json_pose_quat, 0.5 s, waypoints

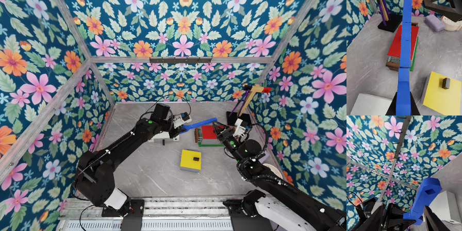R 314 -144 295, 87 48 9, 27 -32 -91, 56. L 335 2 226, 23 -79 -56, -97 -23 -8, 13. Camera -44 63 804, 63 0 -77, 0 -100 0
{"right": {"position": [0.314, -0.144, 0.295], "rotation": [0.542, -0.640, 0.215, -0.500], "gripper": 0.056}, "left": {"position": [0.335, 0.002, 0.226], "rotation": [0.262, 0.680, -0.565, 0.388], "gripper": 0.013}}

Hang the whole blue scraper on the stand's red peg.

{"right": {"position": [0.317, -0.144, 0.292], "rotation": [0.535, -0.646, 0.223, -0.496], "gripper": 0.057}, "left": {"position": [0.350, -0.004, 0.251], "rotation": [0.240, 0.659, -0.564, 0.436], "gripper": 0.000}}
